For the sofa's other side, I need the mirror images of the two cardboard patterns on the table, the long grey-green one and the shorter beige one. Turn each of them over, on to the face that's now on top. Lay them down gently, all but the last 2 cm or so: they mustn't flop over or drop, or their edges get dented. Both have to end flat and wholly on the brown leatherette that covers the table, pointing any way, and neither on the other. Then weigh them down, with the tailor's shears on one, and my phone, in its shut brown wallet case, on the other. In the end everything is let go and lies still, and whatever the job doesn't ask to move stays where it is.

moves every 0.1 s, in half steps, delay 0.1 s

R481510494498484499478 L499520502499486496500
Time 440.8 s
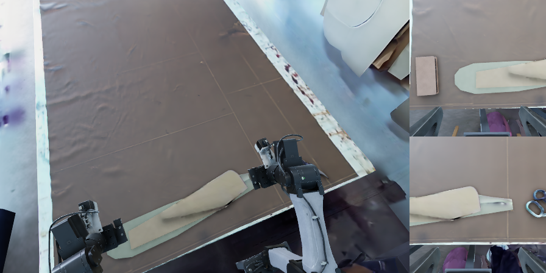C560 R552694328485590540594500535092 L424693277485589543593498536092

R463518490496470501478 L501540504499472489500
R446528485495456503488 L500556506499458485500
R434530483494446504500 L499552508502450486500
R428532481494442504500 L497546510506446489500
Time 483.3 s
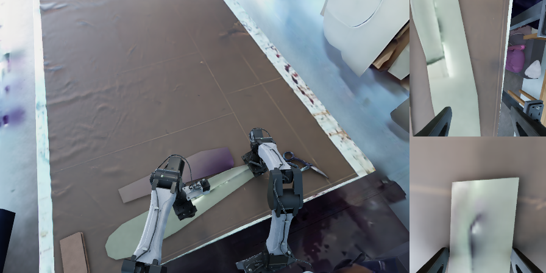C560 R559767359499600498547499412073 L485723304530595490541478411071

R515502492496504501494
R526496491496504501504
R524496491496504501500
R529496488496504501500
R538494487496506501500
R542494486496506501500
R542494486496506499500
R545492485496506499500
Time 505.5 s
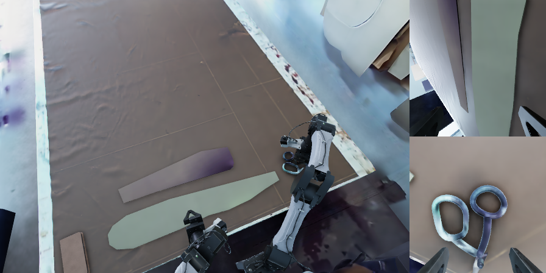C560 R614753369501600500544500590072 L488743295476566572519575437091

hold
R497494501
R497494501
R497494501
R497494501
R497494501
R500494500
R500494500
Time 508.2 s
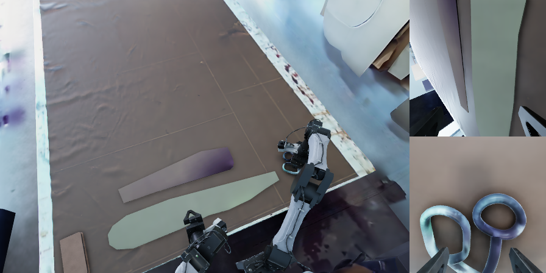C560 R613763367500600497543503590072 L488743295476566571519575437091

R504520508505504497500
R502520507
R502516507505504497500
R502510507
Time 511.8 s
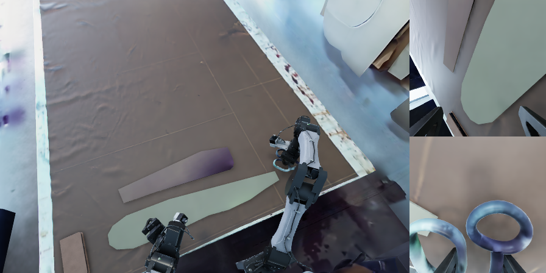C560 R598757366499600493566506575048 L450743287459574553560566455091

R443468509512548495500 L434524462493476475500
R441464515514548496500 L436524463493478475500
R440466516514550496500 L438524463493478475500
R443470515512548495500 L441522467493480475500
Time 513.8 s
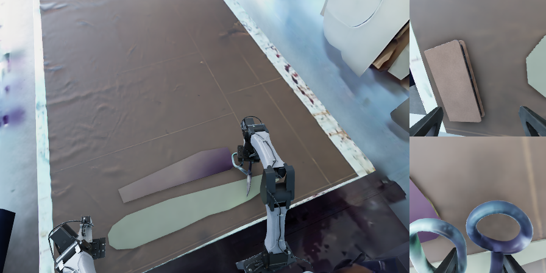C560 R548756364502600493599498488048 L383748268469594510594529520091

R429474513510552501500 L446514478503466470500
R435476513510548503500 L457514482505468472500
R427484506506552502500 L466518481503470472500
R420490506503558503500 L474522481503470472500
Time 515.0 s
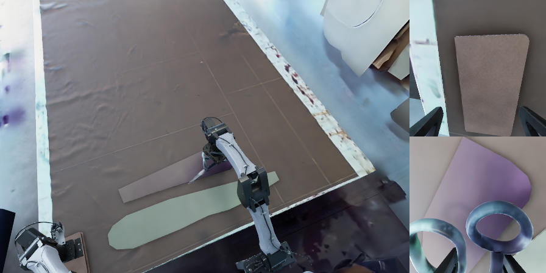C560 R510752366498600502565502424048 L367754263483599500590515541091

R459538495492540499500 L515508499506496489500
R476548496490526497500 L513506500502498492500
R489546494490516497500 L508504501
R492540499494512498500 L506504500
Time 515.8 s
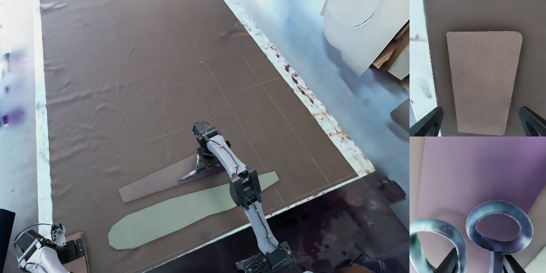C560 R506760365501600496553496415048 L369755263488599502590510543091

R487530506501506503500
R488532505501506503500
R490532505
R489528507
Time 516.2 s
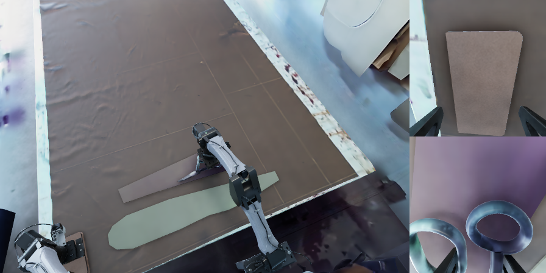C560 R506763364501600496552496415048 L369755263488599502590510543091

R487518508
R487514508503504503500
R489514507
R487514506
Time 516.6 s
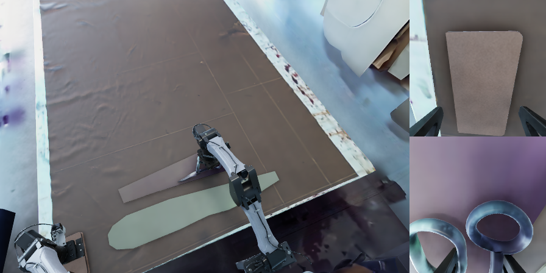C560 R506764365501600497552497415048 L369755263488599502590510543091

R490512505
R491512503
R491512501
R494512500
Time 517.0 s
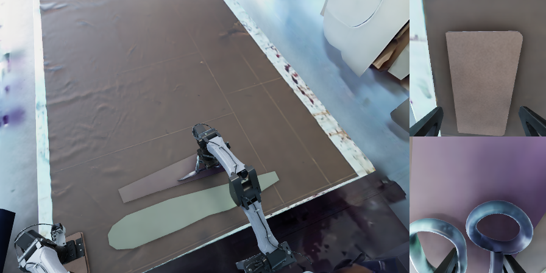C560 R505764365500600498551498414048 L369755263488599502590510543091

R494506498
R496502499
hold
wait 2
R498502499499500502523
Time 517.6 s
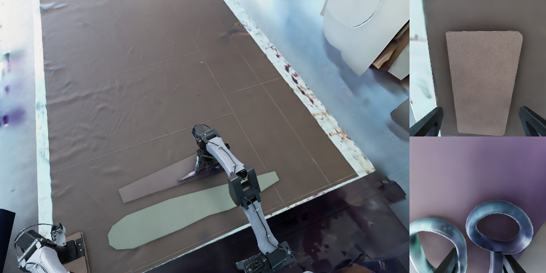C560 R505765365500600497551498414048 L369755263488599502590510543091

R498502499500500500523
R500500500500500500514
hold
R506500500
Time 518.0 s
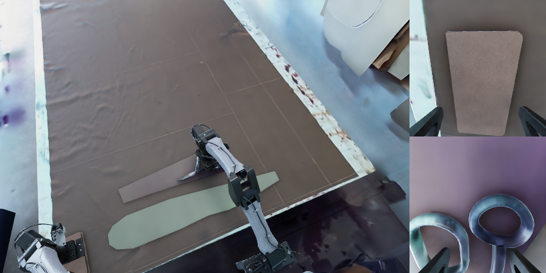C560 R504765365500600498551498414069 L369755263488599502590510543091

R506502500
R506492500
R506484500
R506470500
R506456500
R508444494500500500500
R510438489500500500500
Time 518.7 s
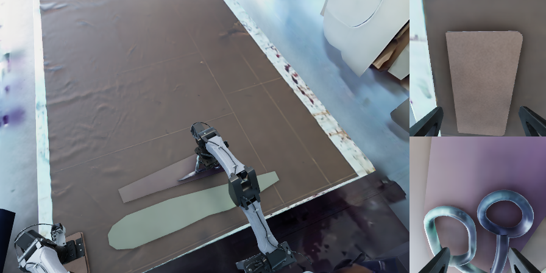C560 R503760368498600501551502414069 L369755263488599502590510543091

R514456483
R512458489
R511462493
R508462494
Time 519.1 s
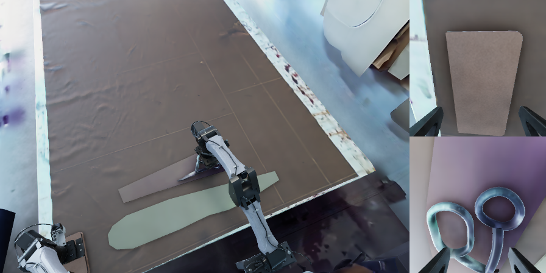C560 R503759366499600499551500414069 L369755263488599502590510543091

R508462496
R508462496
R505462497
R503468499
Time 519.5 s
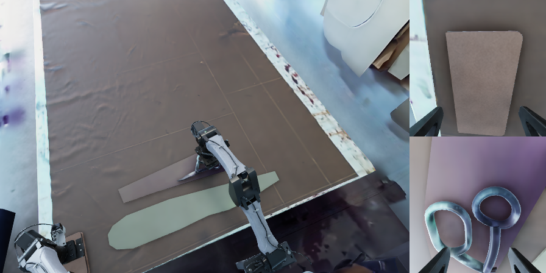C560 R504757365499600499551499414069 L369755263488599502590510543091

R500476500
R500490500
hold
R500506500
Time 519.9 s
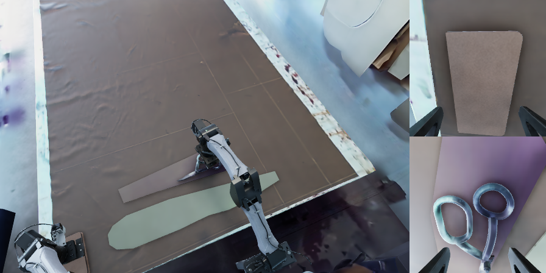C560 R504753365498600500551501414069 L369755263488599502590510543091

R500506500
R500506500
R500506500
R500506500
R500506500
R500506500
R500506500
R500506500
R500506500
R500506500
R500506500
R500504500
R500504500
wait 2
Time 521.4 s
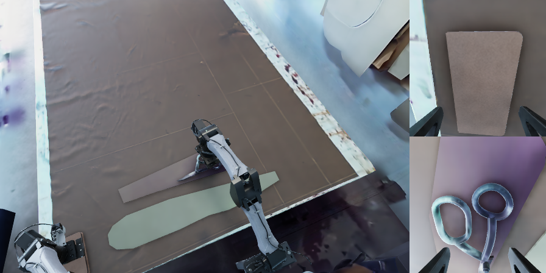C560 R504754365499600500551501414069 L369755263488599502590510543091

hold
hold
hold
hold
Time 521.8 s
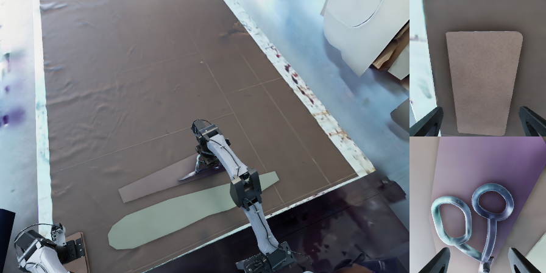C560 R504754365498600500551501414069 L369755263488599502590510543091

L499506496501500498500
L500510494499502496500
L500516494497502495500
L499518491497504495500
L501518490497502495500
L501514490
L502510492
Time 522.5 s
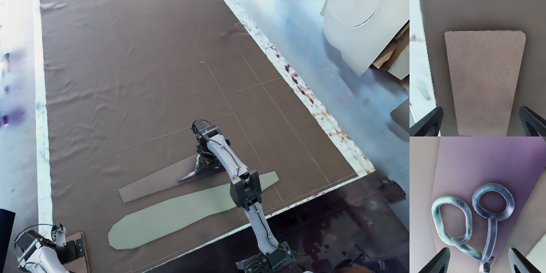C560 R504754365498600500551501414069 L369756263489599501590509542091

L502510492
L502510492
L502510492
L502510494
L503508497
L505506497
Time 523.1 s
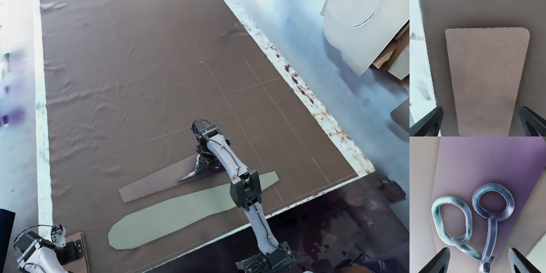C560 R504754365498600500551501414069 L369757262490599501590509542091

L504502499
L504502499
L504502499
L503502499
L504502499
L503502499
L504502499
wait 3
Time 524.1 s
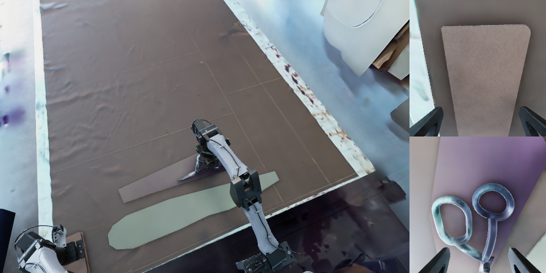C560 R504754365498600500551501414069 L369758262491600501591508542091

L502512501499500496500
L504522499498500493500
L505526497496500492500
L507528498496500492500
L505522497496500492500
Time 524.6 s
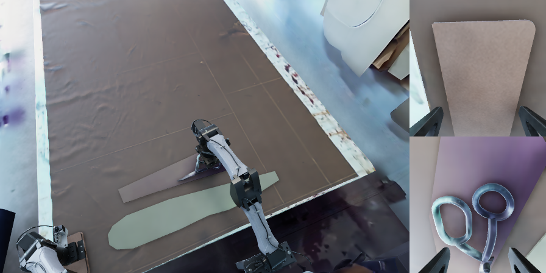C560 R504754365498600500551501414069 L370761261493600499591506542091

L505522497498500493500
L505520497497500495500
L502514501
L499508502
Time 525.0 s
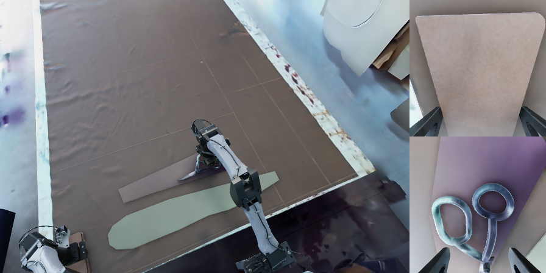C560 R504754365498600500551501414069 L370763261496600498591505541091

L499510502
L499510502
L499512502
L499514502499500497500
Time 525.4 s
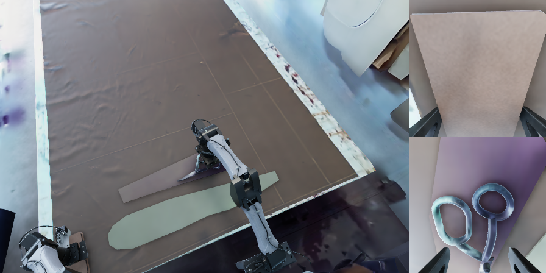C560 R504754365498600500551501414069 L371763261496600498591505541091

L499514502
L499512502
L497506501
L497504503
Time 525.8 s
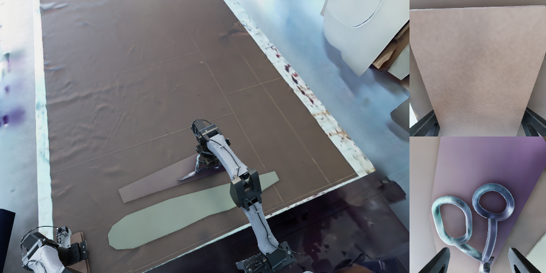C560 R504754365498600500551501414069 L371765261497600497591504541091

L497504503
L497504503
L497502501
L497502501
L497502501
L499502504
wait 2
L497502501500500500494
L499502502500500500494
L499502502500500500488
L502502501500500500488
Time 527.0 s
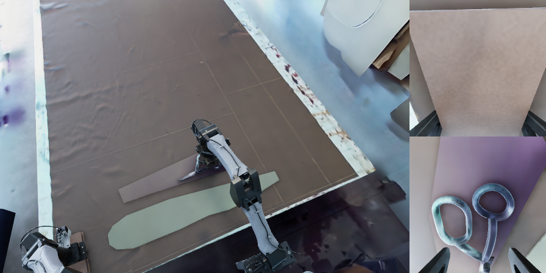C560 R504754365498600500551501414069 L370765261497600497591504542086

L502502501500500500488
L502502501500500500494
L502502501500500500494
L502486501500500500494
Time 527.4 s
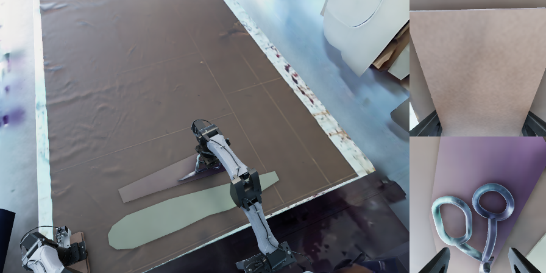C560 R504754365498600500551501414069 L370765261497600497591504542086

L503468499500500500504
L503450499
L503430499
L503434499
L503442499
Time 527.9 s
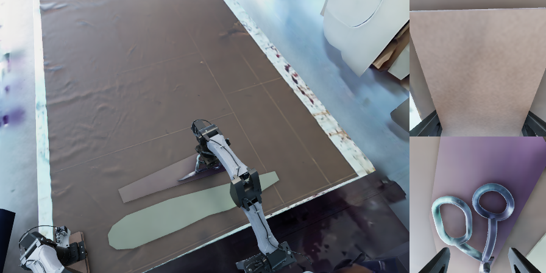C560 R504754365498600500551501414069 L370762261498600497591503542086

L505454497
L505456497
L502456501
L500456500
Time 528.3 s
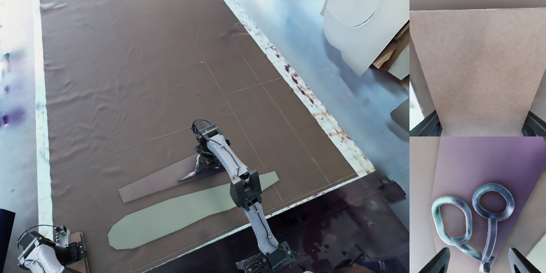C560 R504754365498600500551501414069 L371762261499600496591502542086

L497458501503500505500
L497462501504500506500
L497468501504500506500
L497476501503500505500
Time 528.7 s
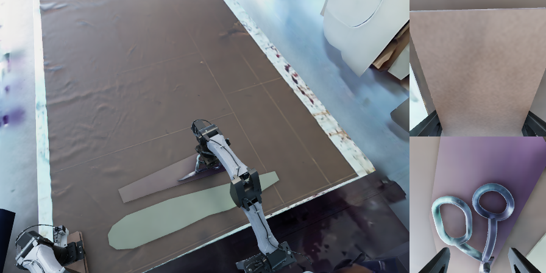C560 R504754365498600500551501414069 L371758260498600496591503542086

L497490501
hold
L499504502
L499504502
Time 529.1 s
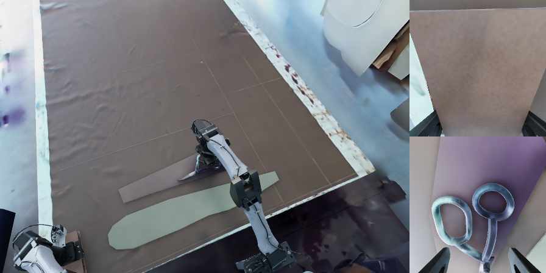C560 R504754365498600500551501414070 L371756261497600497591504542086

L499504502
L500504500
L500504500
L500504500
L500504500
L500504500
L500504500
L500504500
L500504500
L500504500
L500504500
L520504511500490500500
L542502520500482500500
L566502530500470500500
L580492540501462503500
L565486540502462507500
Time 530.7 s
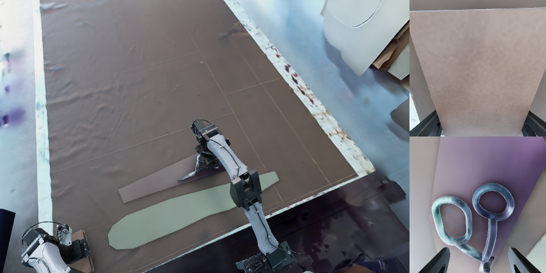C560 R504754365498600500551501414070 L380757264500600495587502549086

L562486537504456508500
L562492535502452507500
L562496530501454504500
L566496532501454504500
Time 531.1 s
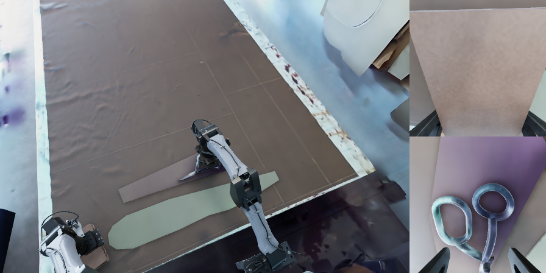C560 R504754365498600500551501414070 L391756270499600495577504564086

L569494533501452504500
L564494529501454504500
L568494530501454504500
L571496529501452504500
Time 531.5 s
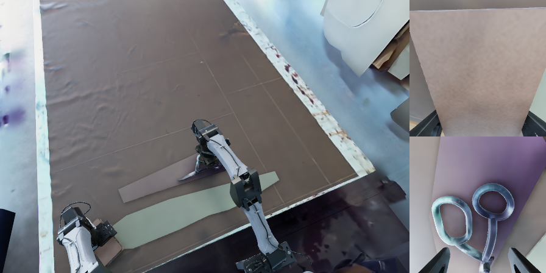C560 R504754365498600500551501414070 L402755276499600495564505576086

L568498524501454503500
L571498527501452503500
L572498530501450503500
L569500526499454502500
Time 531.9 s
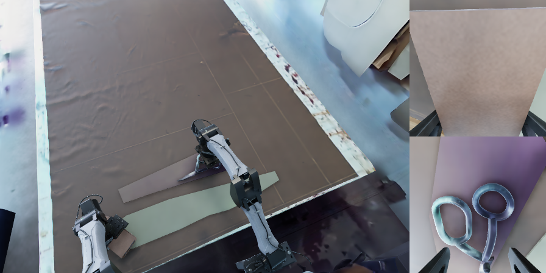C560 R504754365498600500551501414070 L414755282499600495549505587086

L573500528499454502500
L576500524499450502500
L571500521499452502500
L574498519497452501500
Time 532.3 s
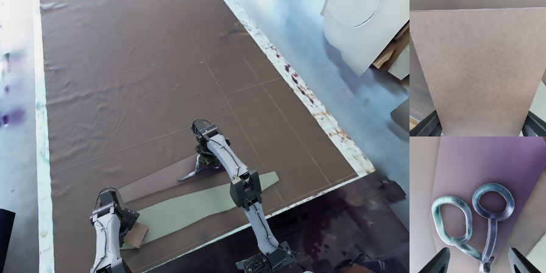C560 R504754365498600500551501414070 L426755289499600495533505594086

L575498522497450501500
L569498520497452501500
L571498521498452499500
L572498525496450501500
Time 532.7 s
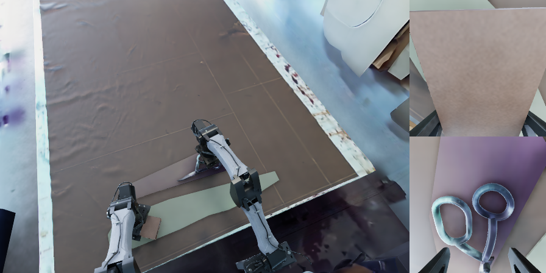C560 R504754365498600500551501414070 L438755293500600496515504599086

L565498525496454501500
L571500529496452501500
L574508524492450499500
L566514517488452498500
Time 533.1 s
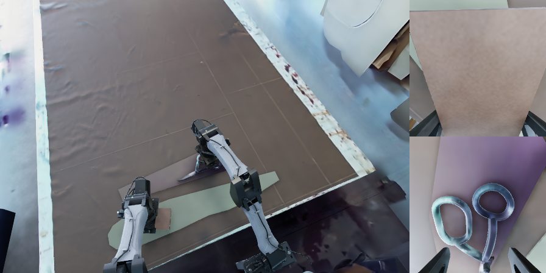C560 R504754365498600500551501414070 L450753300500600500496500600086

L563516514488452498500
L553516511487454500500
L539516502487462502500
L530526499487474502500
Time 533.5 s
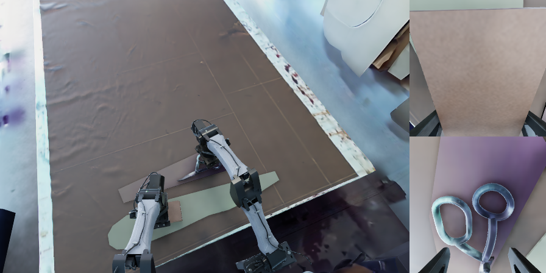C560 R504754365498600500551501414070 L460754305501600500478500597086

L519532493487482502500
L511532493487488502500
L506534494489492501500
L504534495491494501500
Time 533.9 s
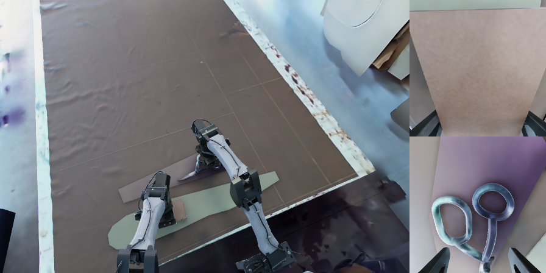C560 R504754365498600500551501414070 L462756305501600498472503596086

L501536496493496502500
L502536494491498501500
L501540490491498501500
L500542487489498503500
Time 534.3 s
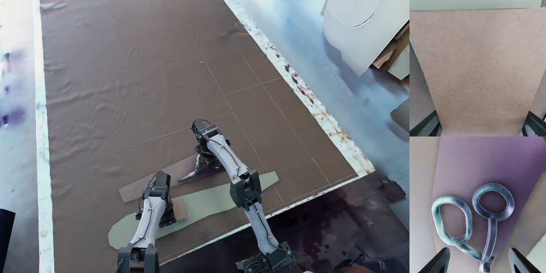C560 R504754365498600500551501414070 L462757306501600499471501596086

L500546485489498503500
L500544485489498503500
L501540484489498503500
L501534484491498503500
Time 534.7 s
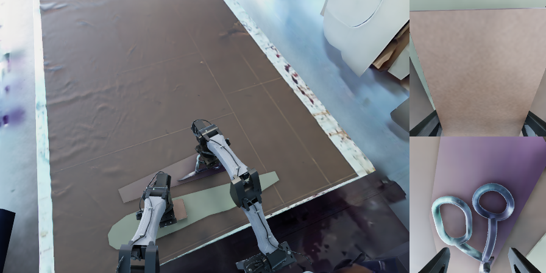C560 R504754365498600500551501414070 L462759306501600499471502596086

L500532485491498501500
L501530484489498501500
L500524485491498501500
L501514490493498502500
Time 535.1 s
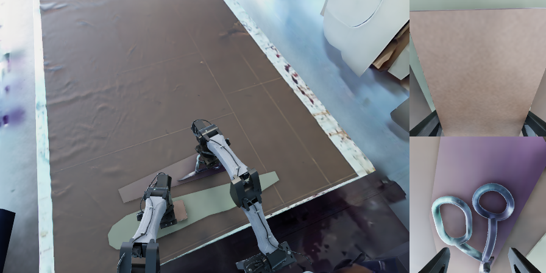C560 R504754365498600500551501414070 L462762305501600496470505595086

L500506494
hold
hold
hold
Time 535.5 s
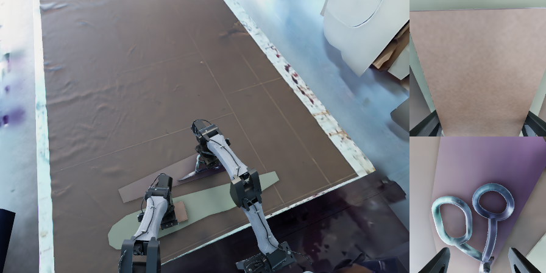C560 R504754365498600500551501414070 L463763304501600495470506595086

hold
L498498499499500502514
L498498499500500500506
L498498499499500502505
hold
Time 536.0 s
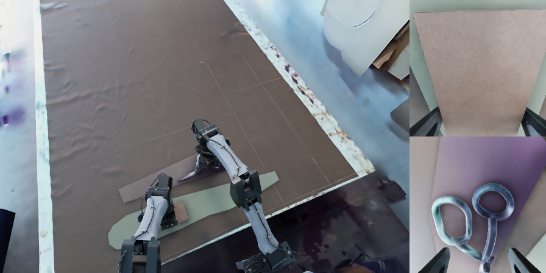C560 R504754365498600500551501414070 L463763304501600494470506595091

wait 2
L485494495
L473490491
L462486488
L453480483
L444474478
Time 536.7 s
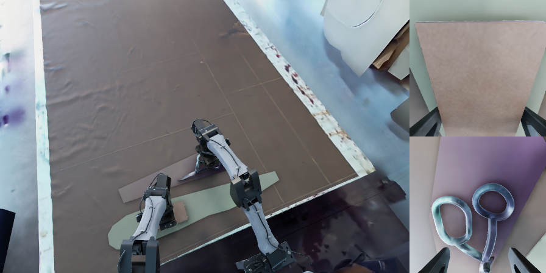C560 R504754365498600500551501414070 L459763304501600494468506595091

L443468475
L443458475502506501500
L443452473502508501500
L443440469502508501500
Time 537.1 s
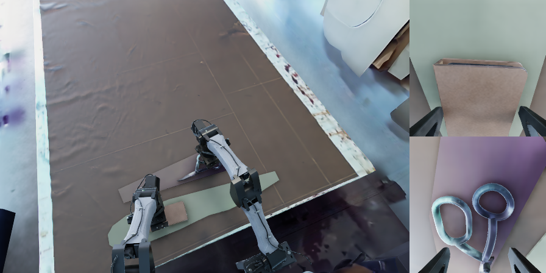C560 R504754365498600500551501414070 L451760302501600494467507594091

L441426468502508501500
L461402458502508501500
L481382448504508501500
L502376435502508501500
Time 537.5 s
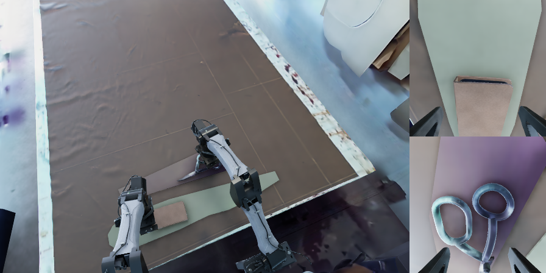C560 R504754365498600500551501414070 L444749297501600494467506594091

L508380429500508500500
L505418445498506499500
L501454463496506499500
L499480477
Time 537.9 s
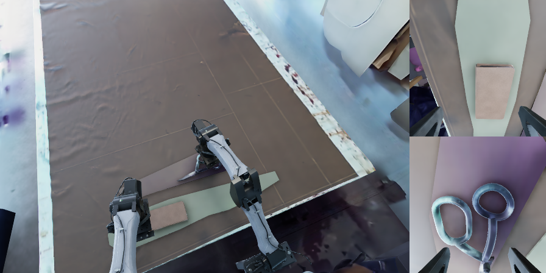C560 R504754365498600500551501414070 L445736290501600495469505595091

L498486487
L496486492
L496486494
L495488496
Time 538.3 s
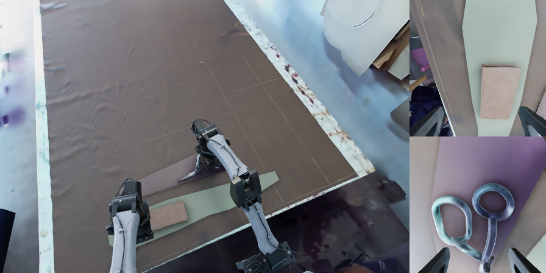C560 R504754365498600500551501414070 L445736289502600492470508595091

L496488499
L498490499
L500494500
hold
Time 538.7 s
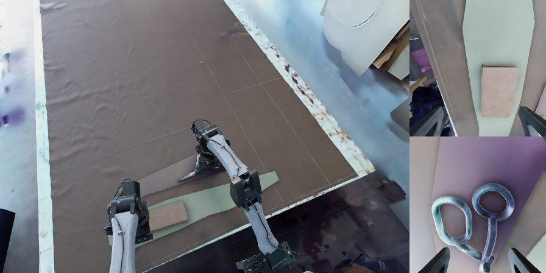C560 R504754365498600500551501414070 L445734289502600494471506595091

hold
hold
hold
hold
